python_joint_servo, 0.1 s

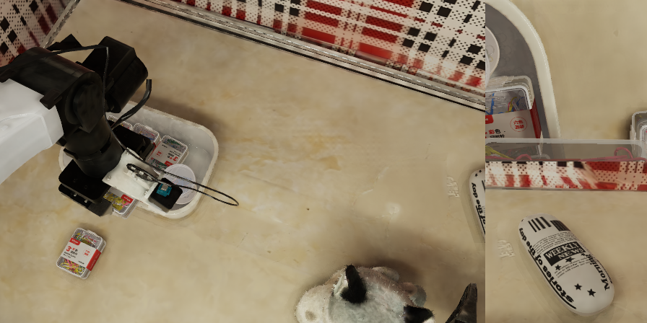R joints 3 90 15 63 4 -2, 378 -303 110, 98 -4 -22, -3 -100 5, 90. L joints -7 109 95 -78 4 92, 346 249 128, -5 -8 -100, -99 16 3, 68. Camera 169 -13 787, 38 16 -91, 36 -93 -1
right.servo_j([0.044, 1.568, 0.266, 1.094, 0.074, -0.026])
right.gripper.move(0.090)
left.servo_j([-0.130, 1.902, 1.661, -1.362, 0.074, 1.602])
left.gripper.move(0.068)

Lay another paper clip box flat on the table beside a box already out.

left.servo_j([-0.157, 1.719, 1.420, -1.246, 0.102, 1.565])
left.gripper.move(0.050)
